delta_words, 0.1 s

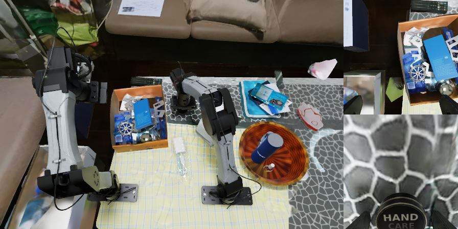R 46 881 563, -1 99 10, 99 0 12, 73. L -284 592 439, 1 88 48, 100 0 -2, 92. Camera 899, -1 86 52, 100 1 0

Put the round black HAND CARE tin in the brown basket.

R left 1 down 6 tipaway 0 close 33
